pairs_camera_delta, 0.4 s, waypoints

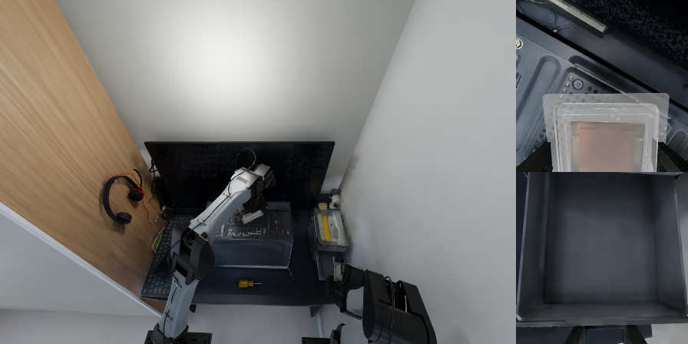R 312 439 816, 12 22 97, 99 -1 -12, 30. L -38 154 808, -10 50 86, 89 -35 30, 77. Camera 984, -2 -70 -71

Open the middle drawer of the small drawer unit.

R: grip=-4 | L: position x=-4 y=+1 z=+0 rotation rx=+0.4 ry=-1.2 rz=+0.3 grip=+15
